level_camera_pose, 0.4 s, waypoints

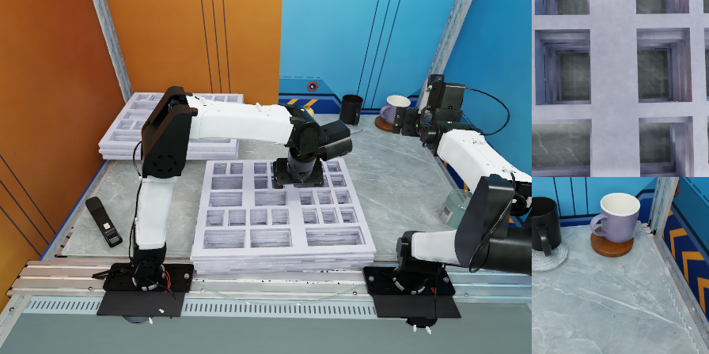R 409 434 715, 24 39 89, 97 -4 -24, 93. L 82 545 583, 1 89 45, 100 -3 3, 70. Camera 676, 1 67 74, 100 -1 0
R602609429524539589597496476093 L520636396501589545600497503070

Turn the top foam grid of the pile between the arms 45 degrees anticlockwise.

R602608429524539589597496476093 L520646396496588547600501505071
